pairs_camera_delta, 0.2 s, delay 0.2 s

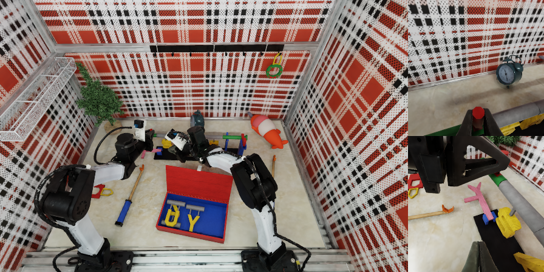R -152 63 926, -83 4 55, 37 -71 60, 0. L -250 -18 938, 30 -59 75, 95 23 -20, 12. Camera 882, 0 -65 -76

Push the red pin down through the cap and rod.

R: position x=+0 y=+0 z=+0 rotation rx=+0.1 ry=+0.0 rz=+0.0 | L: position x=+1 y=+8 z=+9 rotation rx=-0.1 ry=-0.2 rz=-0.2 grip=-3
